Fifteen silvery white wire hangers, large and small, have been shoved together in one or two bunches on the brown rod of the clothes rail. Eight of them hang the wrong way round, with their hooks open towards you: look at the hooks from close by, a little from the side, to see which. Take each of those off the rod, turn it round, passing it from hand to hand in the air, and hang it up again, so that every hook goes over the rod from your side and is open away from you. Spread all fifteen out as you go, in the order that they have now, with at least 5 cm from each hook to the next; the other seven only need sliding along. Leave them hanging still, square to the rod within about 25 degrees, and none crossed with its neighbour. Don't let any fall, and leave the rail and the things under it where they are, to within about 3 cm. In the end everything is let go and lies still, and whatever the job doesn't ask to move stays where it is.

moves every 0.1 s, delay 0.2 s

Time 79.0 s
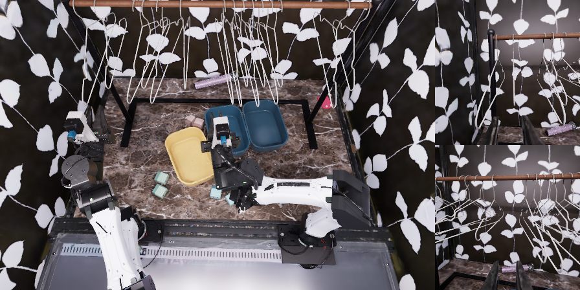C561 R502639353485472595599499515019 L417638356494471596600502506026

R514498505501498498500 L503506502497502498500
R506498501501498498500 L502503501
R502498500
R500497498
R500497498 L501498499
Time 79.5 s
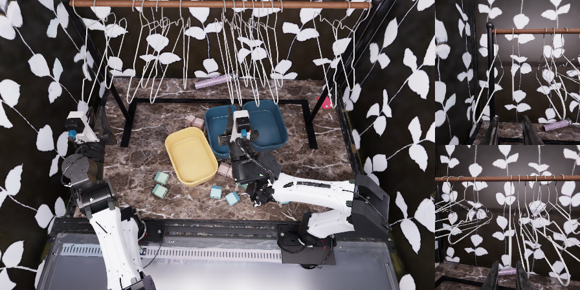C561 R511639357486471595599498514019 L418640356495475597600500505026

R501497498 L501497499
R501497498 L501497499
R501497498 L501498499
R501497499 L500498499
L501498499
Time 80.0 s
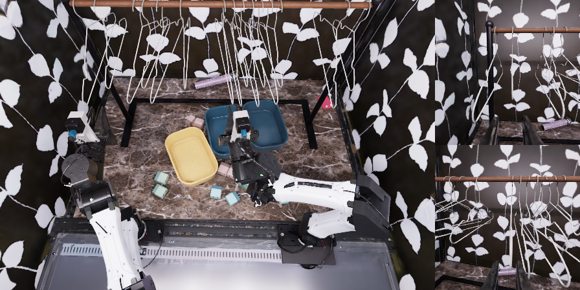C561 R511638357485471594599497515019 L418641356496476597600499504026

L501498500
hold
hold
hold
hold
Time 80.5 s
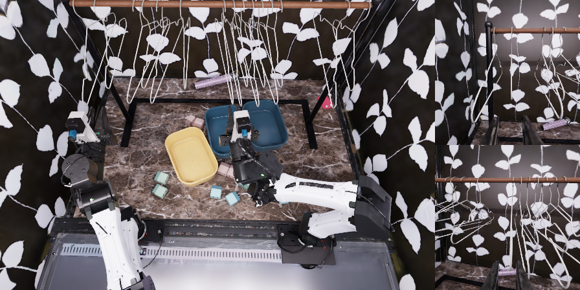C561 R511638356484471594599497516019 L418640356496475597600500504026

R499499503500499501500
R498499506501498501500
R496499514501499501500
R494499521501500501500
R492500527501501501500
R490500530501502501500
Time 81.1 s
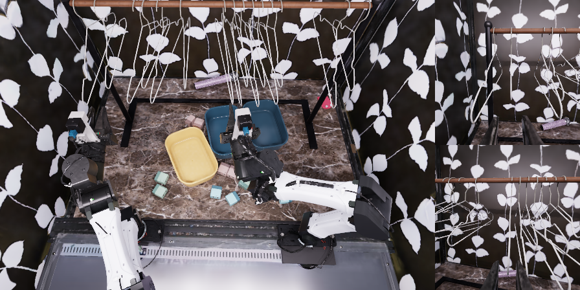C561 R512638359484470594599498516019 L418640356496475597600499504026

R491499525501502500500
R493498519501502500500
R494496510
R495496505
R495497503
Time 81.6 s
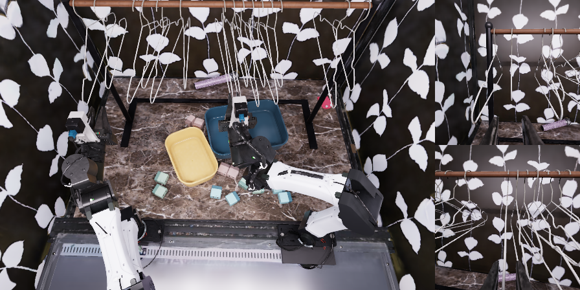C561 R512639369488470595599497512019 L418640356496475597600499504026

R495497503
R495497503
R495497503
R496498502
R498499501
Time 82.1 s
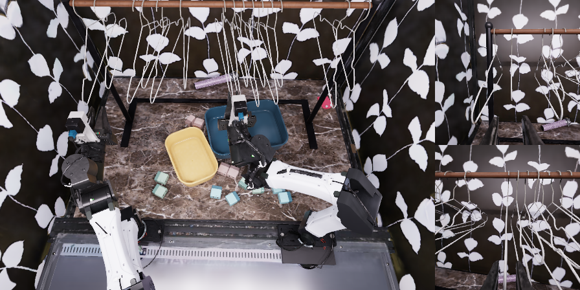C561 R511639369488469594599497512019 L418640356496475597600499504026

hold
hold
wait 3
R501500500500500501481 L501504499500502494511
R500499500499500501481 L503508498500505488511
R500500500499500501494 L510517497499511477506
